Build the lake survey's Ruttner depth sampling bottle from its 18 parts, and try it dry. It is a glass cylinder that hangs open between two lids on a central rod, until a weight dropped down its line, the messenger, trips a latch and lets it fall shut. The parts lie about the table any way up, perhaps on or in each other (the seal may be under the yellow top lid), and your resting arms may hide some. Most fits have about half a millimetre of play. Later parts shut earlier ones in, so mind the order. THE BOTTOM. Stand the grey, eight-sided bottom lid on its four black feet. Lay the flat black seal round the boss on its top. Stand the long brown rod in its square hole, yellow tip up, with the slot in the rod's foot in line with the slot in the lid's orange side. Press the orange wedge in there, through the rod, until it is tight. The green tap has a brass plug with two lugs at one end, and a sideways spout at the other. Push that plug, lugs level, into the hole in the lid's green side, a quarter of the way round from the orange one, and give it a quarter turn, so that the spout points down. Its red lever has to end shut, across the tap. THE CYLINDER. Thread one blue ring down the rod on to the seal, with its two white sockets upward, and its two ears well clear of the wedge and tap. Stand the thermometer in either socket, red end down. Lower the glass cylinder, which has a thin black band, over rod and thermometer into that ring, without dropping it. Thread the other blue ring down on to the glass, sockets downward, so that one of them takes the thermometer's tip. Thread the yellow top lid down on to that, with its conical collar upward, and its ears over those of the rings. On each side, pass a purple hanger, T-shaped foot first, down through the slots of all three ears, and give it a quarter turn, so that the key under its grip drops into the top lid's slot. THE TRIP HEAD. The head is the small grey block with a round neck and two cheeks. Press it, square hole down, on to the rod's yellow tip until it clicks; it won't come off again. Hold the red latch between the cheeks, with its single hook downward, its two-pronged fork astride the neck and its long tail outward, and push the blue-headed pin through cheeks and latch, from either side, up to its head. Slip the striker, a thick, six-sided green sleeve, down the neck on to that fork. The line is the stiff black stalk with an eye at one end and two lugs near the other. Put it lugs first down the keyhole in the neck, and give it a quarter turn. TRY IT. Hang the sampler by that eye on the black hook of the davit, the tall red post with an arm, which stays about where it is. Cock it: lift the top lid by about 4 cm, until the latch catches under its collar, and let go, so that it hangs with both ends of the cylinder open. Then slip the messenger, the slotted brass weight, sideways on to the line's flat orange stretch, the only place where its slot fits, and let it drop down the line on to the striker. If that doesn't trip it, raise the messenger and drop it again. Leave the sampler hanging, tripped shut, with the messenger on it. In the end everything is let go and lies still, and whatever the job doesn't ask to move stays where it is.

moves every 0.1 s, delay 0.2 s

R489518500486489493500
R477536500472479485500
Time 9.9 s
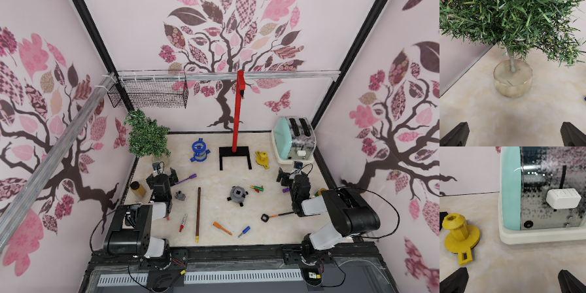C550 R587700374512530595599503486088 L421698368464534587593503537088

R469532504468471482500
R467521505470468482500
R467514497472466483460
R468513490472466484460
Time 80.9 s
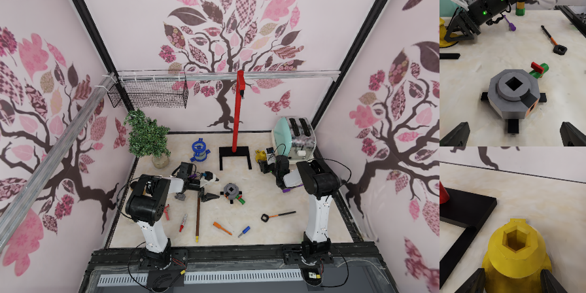C550 R560716403471543585595502532053 L494708349592539504503503400087

R510469483504500501500
R506483494503500501491
R502497507502500501491
R500504511501500501495
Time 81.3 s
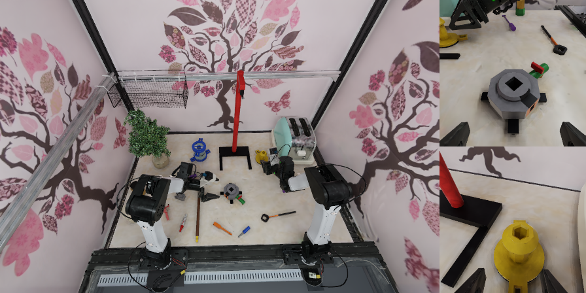C550 R562708396471541586595501532051 L494708349592539504503503400087

R500503511
R501497510
R501493510503500501500
R501493510503500501500
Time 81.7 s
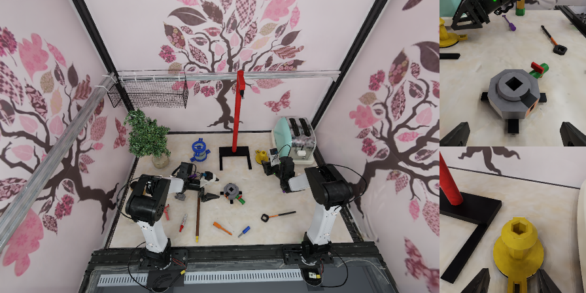C550 R562710396471543586595501532045 L494708349592539504503503400087

R501493510503500501500
R501495508
R501499504
R501499502
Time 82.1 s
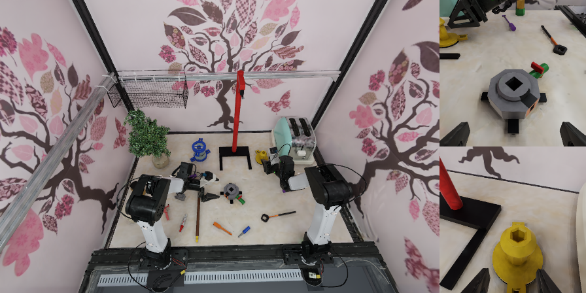C550 R562708398471541586595501532045 L494708349592539504503503400087

R501498501
R500496501
R500497501
hold
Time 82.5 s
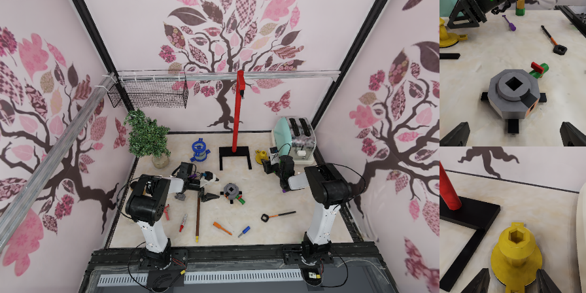C550 R562708398470541586595501532045 L494708349592539504503503400087

hold
hold
hold
R501502506500502500500
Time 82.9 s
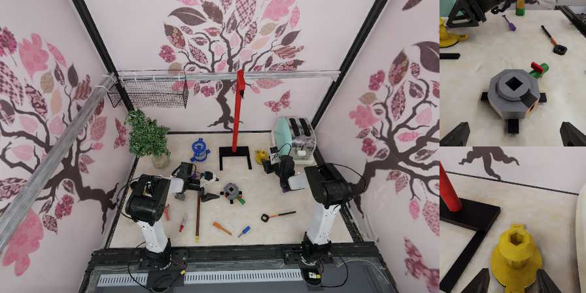C550 R562708399470540587595501532045 L494708349592539504503503400087

R501505512500504500500
R498510518500504500500
R496514520500504500500
R495516518499503500500
R495515516
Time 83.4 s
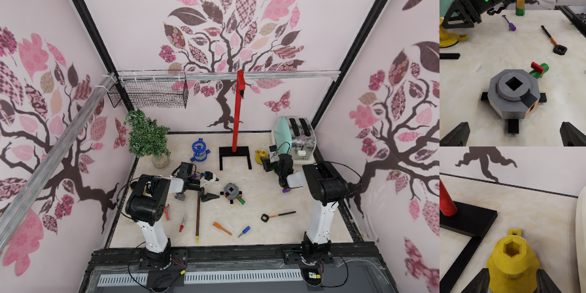C550 R562709403471539587595501531045 L494708349592539504503503400087

R494512512
R494510509
R495506504
R496504501
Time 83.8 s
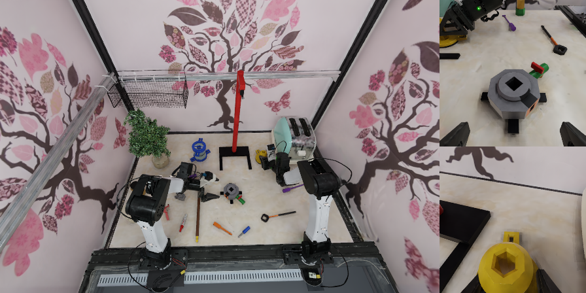C550 R561714408473540588596501529045 L494708349592539504503503400087

R496502500
R496502500
R496502500
R496502500
R496502499
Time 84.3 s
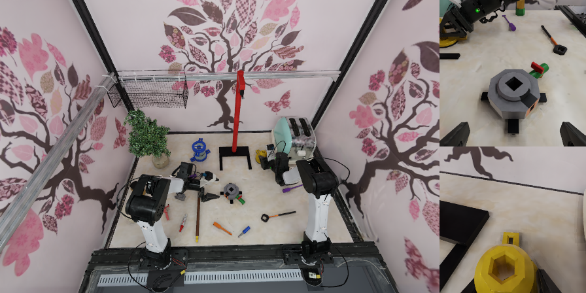C550 R561715409473540588596501529045 L494708349592539504503503400087

R498502499
R500502499
hold
hold
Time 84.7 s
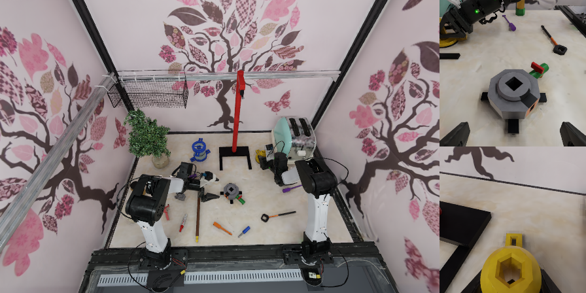C550 R560715409473540588596501529045 L494708349592539504503503400087

hold
R500501499499500500460
R500501499499500500460
R500501499500500500473
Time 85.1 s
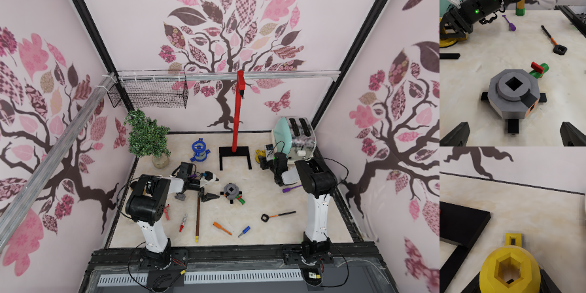C550 R560715409474540588596501528036 L494708349592539504503503400087

R500501499500500500473
R500501499500500500473
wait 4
R501496499499500500490
R501491498498500500490
R503481494500499500490
R504470490503499500490
R511468475503498501490
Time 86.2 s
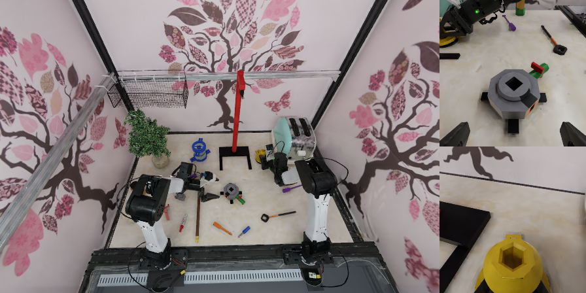C550 R560715409474540588596501528027 L494708349592539504503503400087

R517467465504498501490
R521469454506498501490
R524469451509499501490
R520477457509499500490
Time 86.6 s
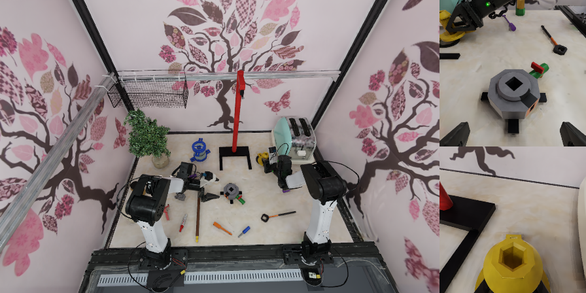C550 R563712399473543586596502528028 L494708349592539504503503400087

R515483466510499500490
R509488478509498500490
R507492483508498500490
R505490490508498500490
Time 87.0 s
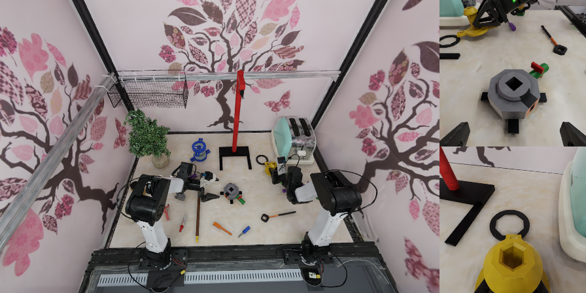C550 R570712383475543587596503527028 L494708349592539504503503400087

R503490493508498500490
R503493495506498500490
R503497494504499500490
R503496497503499500490
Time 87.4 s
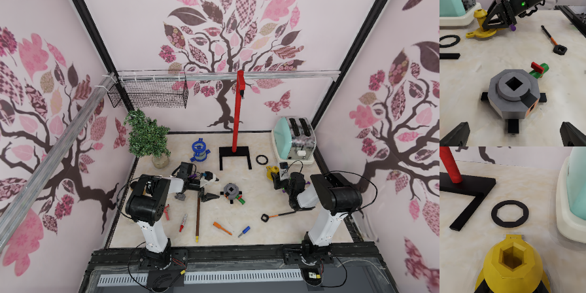C550 R572714377474541587596503527028 L494708349592539504503503400087

R501493500504499499490
R501493501503499499490
R501493502503499499490
R501493501503499499490
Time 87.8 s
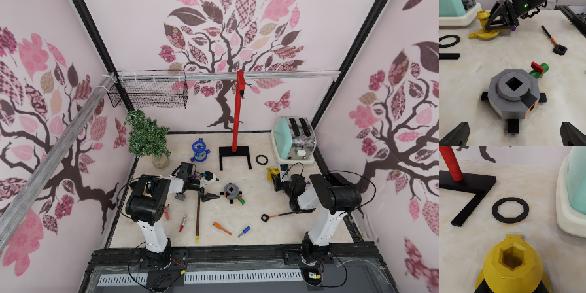C550 R572715376474541587596503527028 L494708349592539504503503400087

R501493501503499499490
R501494501503499500490
R501494502
R501494502
R500496501
R499497501
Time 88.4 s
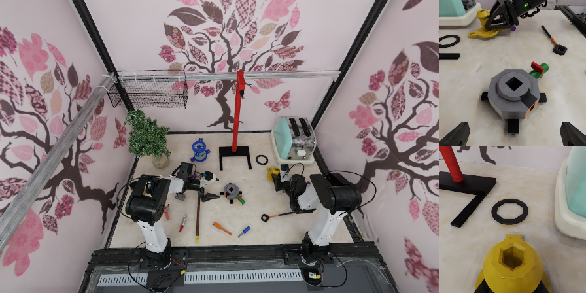C550 R573714376474540588596502528028 L494708349592539504503503400087

R500498500
hold
hold
hold
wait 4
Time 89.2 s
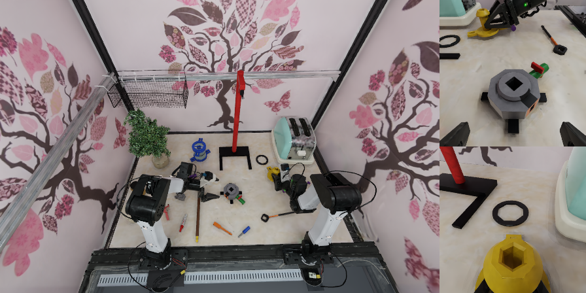C550 R572713376473539588596502528028 L494708349592539504503503400087

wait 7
R500500501
R500500501501500500490
R499503501
R499505501
R500509500
R500513499
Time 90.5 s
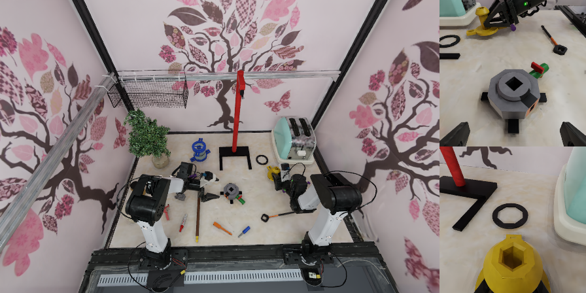C550 R572712377473536589596501528028 L494708349592539504503503400087

R500513498
R500512498497500500490
R500510498
R500508499
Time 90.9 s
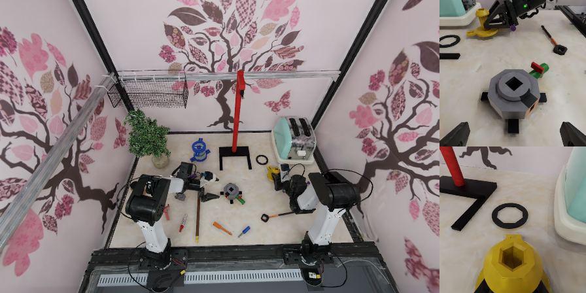C550 R572714377473537589596501528028 L494708349592539504503503400087

R500508499
R500509499
R500508499
R500506499
R500502500
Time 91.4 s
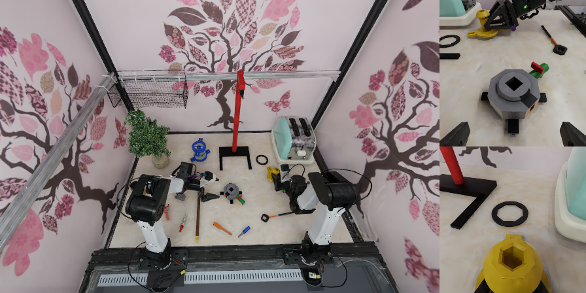C550 R573715377473538589596502528028 L494708349592539504503503400087

R499502500
R500502500
R500502500
hold
hold
R500502500
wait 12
R500502499499500499526
R500501499499500499526
R500501500500500500522
hold
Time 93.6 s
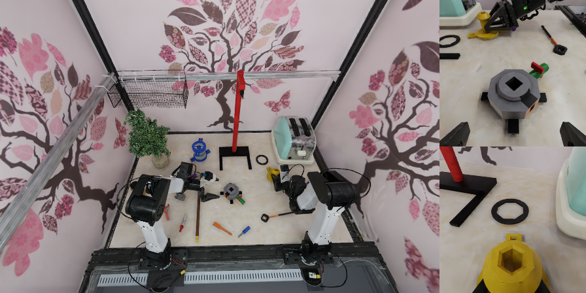C550 R572716376473539588596502528040 L494708349592539504503503400087

R500497501
R500495502
R500494502
R500495502
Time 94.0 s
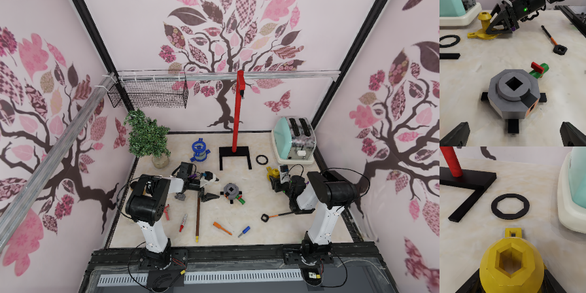C550 R573717376473541587596502528052 L494708349592539504503503400087

R501494493500500500500
R502494484497499500500
R508495474492502500535
R512498468488505500535
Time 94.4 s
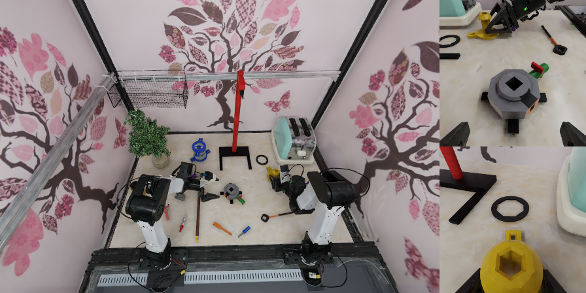C550 R573716376473539588596502528052 L494708349592539504503503400087

R508493472485507499519
R504490476483509498500
R495487496480506498500
R486488514477503499500
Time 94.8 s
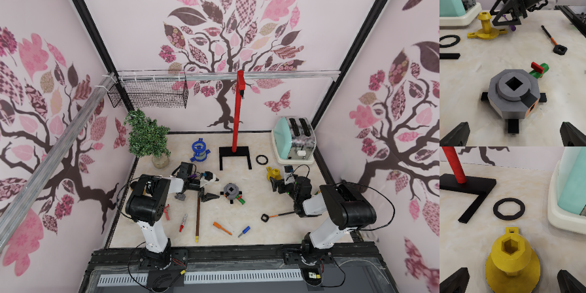C550 R575708370476542588597503525086 L494708349592539504503503400087

R485501532469501499500
R487513537463501499500
R489523534458502497500
R490525527457502497500
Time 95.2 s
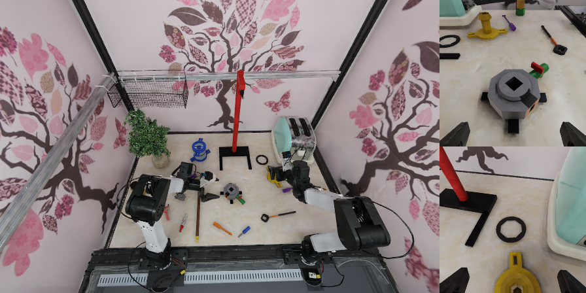C550 R571695381478551583597505523086 L494708349592539504503503400087

R489522517458502493500
R489521509459503490500
R486522497459502486500
R485522487459501483500
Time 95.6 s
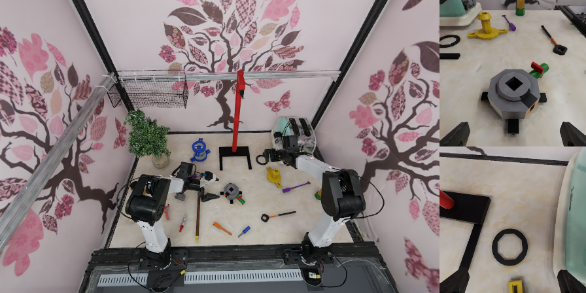C550 R567695400481574564598508520086 L494708349592539504503503400087

R486524480461497483500
R487525476462493484500
R498532478467493487500
R507537482471493490500
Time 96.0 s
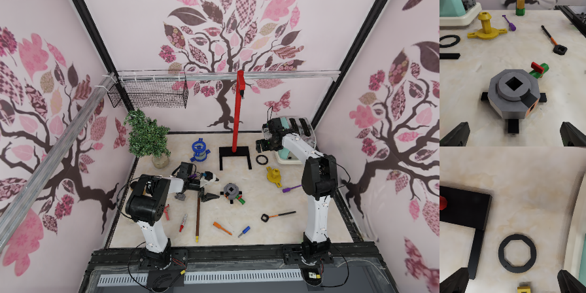C550 R559696408490591541598502520086 L494708349592539504503503400087

R512536481476494492500
R512530485481496494500
R511518483486497496500
R509508483489498497500
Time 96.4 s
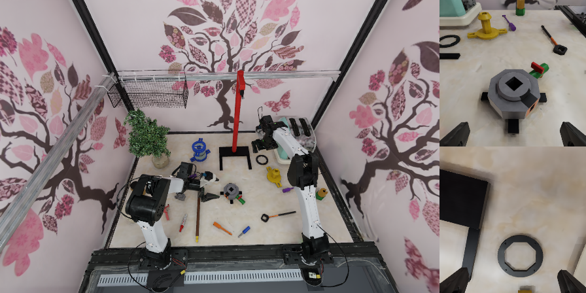C550 R557705410495597522597499526086 L494708349592539504503503400087

R507504483491499497500
R504503485493499498500
R504505486493499498500
R504507486493499498500
